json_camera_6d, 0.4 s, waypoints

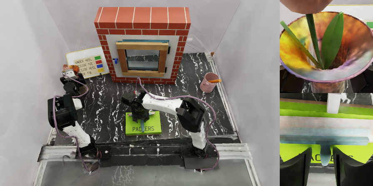R 8 162 947, 3 38 92, 99 -13 2, 41. L -428 -107 1035, -31 -81 50, 95 -28 14, 71. Camera 964, -4 -52 -85
{"right": {"position": [0.008, 0.162, 0.947], "rotation": [-0.122, -0.916, 0.382, 0.992, -0.125, 0.016], "gripper": 0.041}, "left": {"position": [-0.428, -0.107, 1.035], "rotation": [-0.028, -0.520, -0.854, 0.951, -0.277, 0.137], "gripper": 0.071}}

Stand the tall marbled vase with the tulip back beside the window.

{"right": {"position": [0.013, 0.160, 0.940], "rotation": [-0.121, -0.911, 0.394, 0.991, -0.131, 0.000], "gripper": 0.042}, "left": {"position": [-0.428, -0.107, 1.035], "rotation": [-0.029, -0.518, -0.855, 0.951, -0.278, 0.136], "gripper": 0.030}}
